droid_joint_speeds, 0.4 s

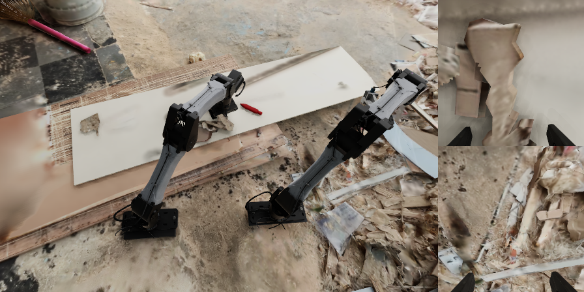R joints -54 130 127 -87 0 -44, 260 -583 127, 0 1 -100, -18 -98 -1, 72. L joints -36 149 135 -69 -11 -57, 447 -56 18, 22 7 -97, 36 -93 1, 72. Camera -180 -20 891, 47 -2 -88, -6 -100 -1

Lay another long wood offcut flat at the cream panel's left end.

[0.00, 0.00, 0.00, 0.00, 0.00, 0.00, 0.24, 0.00, 0.01, 0.02, -0.01, 0.00, 0.00, 0.24]
